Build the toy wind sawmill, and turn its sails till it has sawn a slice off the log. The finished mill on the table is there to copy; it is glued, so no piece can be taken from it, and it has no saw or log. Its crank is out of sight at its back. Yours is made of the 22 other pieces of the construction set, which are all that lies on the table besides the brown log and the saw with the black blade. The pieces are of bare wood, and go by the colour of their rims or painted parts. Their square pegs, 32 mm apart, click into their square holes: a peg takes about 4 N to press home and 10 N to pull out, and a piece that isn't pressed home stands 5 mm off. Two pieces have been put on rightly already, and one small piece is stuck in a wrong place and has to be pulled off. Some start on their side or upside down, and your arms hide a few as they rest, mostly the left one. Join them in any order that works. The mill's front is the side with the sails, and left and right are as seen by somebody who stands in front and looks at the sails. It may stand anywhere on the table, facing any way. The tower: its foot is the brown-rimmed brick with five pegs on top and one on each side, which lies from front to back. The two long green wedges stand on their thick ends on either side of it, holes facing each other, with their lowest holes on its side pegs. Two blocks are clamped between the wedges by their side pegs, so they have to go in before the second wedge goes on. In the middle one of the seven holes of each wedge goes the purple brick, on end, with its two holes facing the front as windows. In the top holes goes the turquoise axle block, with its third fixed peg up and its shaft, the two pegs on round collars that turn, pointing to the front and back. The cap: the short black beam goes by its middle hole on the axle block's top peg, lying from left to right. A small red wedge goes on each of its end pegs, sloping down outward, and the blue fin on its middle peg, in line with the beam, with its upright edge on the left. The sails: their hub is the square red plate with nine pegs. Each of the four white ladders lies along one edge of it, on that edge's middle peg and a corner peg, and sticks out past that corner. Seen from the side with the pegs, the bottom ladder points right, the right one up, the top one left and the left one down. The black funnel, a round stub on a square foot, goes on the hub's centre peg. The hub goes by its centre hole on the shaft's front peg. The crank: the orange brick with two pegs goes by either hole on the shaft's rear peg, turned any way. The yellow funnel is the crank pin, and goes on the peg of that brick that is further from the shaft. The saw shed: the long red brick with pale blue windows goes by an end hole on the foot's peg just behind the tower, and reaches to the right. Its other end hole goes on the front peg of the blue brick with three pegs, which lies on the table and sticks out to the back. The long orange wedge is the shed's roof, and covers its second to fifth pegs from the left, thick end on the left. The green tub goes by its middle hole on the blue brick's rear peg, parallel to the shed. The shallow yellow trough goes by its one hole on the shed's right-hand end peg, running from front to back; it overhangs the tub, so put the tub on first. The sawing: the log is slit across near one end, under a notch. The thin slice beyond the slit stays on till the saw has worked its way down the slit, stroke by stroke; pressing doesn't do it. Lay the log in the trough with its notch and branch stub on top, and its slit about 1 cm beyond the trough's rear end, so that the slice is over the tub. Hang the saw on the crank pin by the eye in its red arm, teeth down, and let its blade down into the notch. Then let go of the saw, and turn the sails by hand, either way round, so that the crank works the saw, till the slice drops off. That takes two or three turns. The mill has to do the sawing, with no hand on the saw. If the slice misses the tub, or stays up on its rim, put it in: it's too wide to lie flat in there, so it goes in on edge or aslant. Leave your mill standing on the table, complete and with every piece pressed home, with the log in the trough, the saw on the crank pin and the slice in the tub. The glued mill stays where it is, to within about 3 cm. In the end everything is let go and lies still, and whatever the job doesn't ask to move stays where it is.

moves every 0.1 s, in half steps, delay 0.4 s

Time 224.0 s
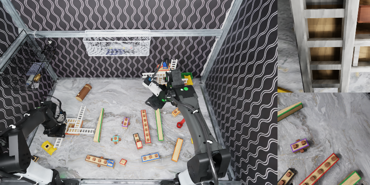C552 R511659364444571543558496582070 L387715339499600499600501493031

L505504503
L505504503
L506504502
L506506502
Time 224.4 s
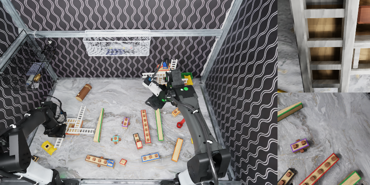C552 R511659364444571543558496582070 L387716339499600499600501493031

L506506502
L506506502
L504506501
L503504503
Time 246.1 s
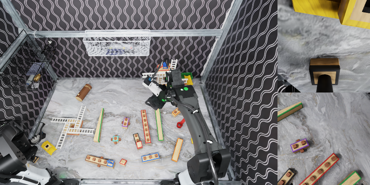C552 R511659364444571543558496582070 L353717308490597477592501461033

L500500500500500500467
L500500500500500500467
L500500500500500500484
L500500500500500500483
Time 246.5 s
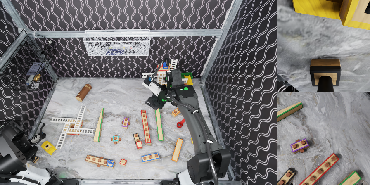C552 R511659364444571543558496582070 L353717308489597477592501461033

L500500500500500500483
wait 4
L500484500
L500466500
L513446512
L524428525502496501490
L547430540504492501490
L569440545504488499490
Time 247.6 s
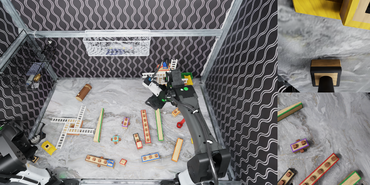C552 R511659364444571543558496582070 L353717308490597477592500461018

L566456532503484497490
L571462527503480497490
L575460530504478499490
L565464528504480499490
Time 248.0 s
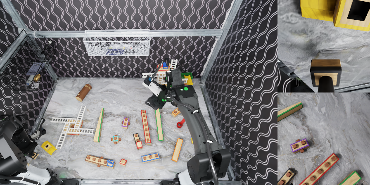C552 R511659364444571543558496582070 L356710313489597477591501459018

L568460533506478500490
L569458535504474499490
L565460534504476499490
L567460543502476499490
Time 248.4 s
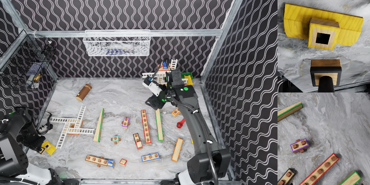C552 R511659364444571543558496582070 L366707318490597476593500462018

L564464546499474498490
L563466552496474499490
L560468562497474497490
L553470564497474497490
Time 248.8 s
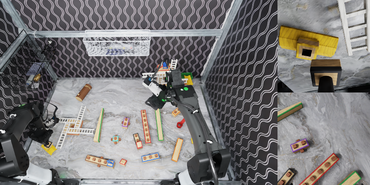C552 R511659364444571543558496582070 L374703324491597478594502467018

L545474558497476497490
L544480559496478499490
L546484560496478499490
L544486559496480499490
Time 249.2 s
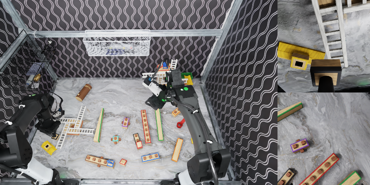C552 R511659364444571543558496582070 L383698335492597477597502475018

L542492553497482497490
L537494539497484497490
L533496530497486497490
L531496523496488499490
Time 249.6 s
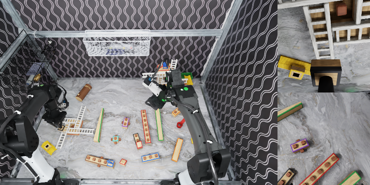C552 R511659364444571543558496582070 L389697347494597477598502483018

L525496515496490499490
L519500507496492499490
L515504500498492499490
L513508499498494499490
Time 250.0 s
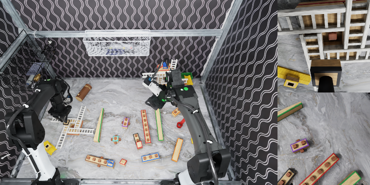C552 R511659364444571543558496582070 L393698354496597476599502488018

L513512499
L513518499
L513520499
L513514499
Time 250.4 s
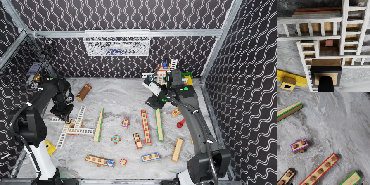C552 R511659364444571543558496582070 L394699357496597476600502491018

L513510499
L513506499
L511504499
L511502499
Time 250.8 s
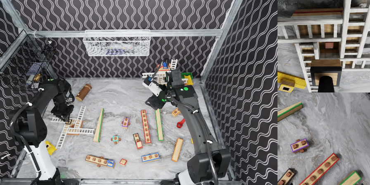C552 R511659364444571543558496582070 L395701356496597475600502491018

L511502499
L511502499
L507502498
hold
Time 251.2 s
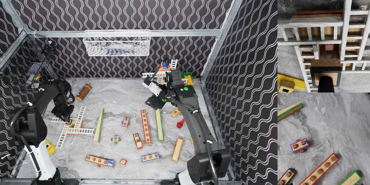C552 R511659364444571543558496582070 L395701357496597476600502491018

hold
hold
hold
L498506499
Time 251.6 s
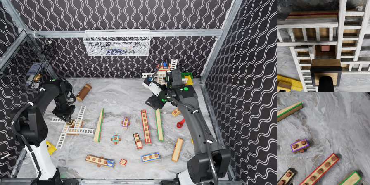C552 R511659364444571543558496582070 L396702357497597475600501492018

L496512499500498500490
L496512499
L494514500
L493514504502496499490
L495516505
L495516505
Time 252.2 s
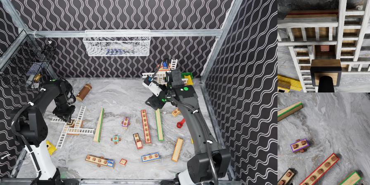C552 R511659364444571543558496582070 L396702356497597474600501493018

L494514507
L494512507
L494508507
L493506504
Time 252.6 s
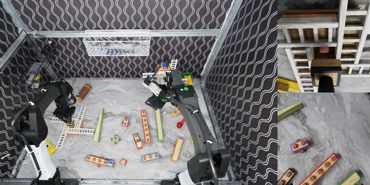C552 R511659364444571543558496582070 L396704356497596474600501493018

L493504504
L493504502
L495504503
L495502503
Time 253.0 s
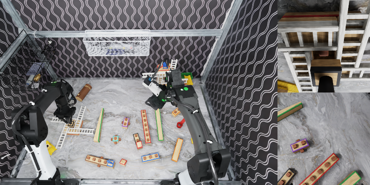C552 R511659364444571543558496582070 L396705356498597474600501493018

L497502503
hold
hold
hold
